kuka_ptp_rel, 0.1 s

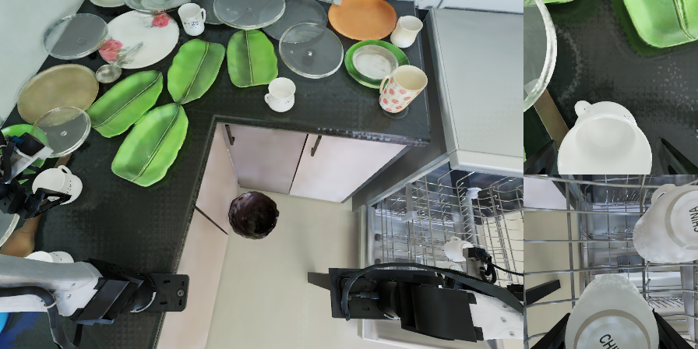R joints -94 163 73 3 -23 -83, 46 -602 -283, 40 -6 -91, -18 -98 -1, 69. L joints 59 104 69 -61 25 98, 215 483 56, 32 -28 -91, -61 -79 3, 92. Camera 54 -3 553, 36 2 -93, 2 -100 -1

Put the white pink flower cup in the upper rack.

R: PTP_REL {A1 0.01, A2 0.73, A3 0.47, A4 0.22, A5 -0.07, A6 0.04}
R: GRIP(64.5)
L: PTP_REL {A1 0.07, A2 -0.05, A3 -0.06, A4 -0.07, A5 0.09, A6 0.01}
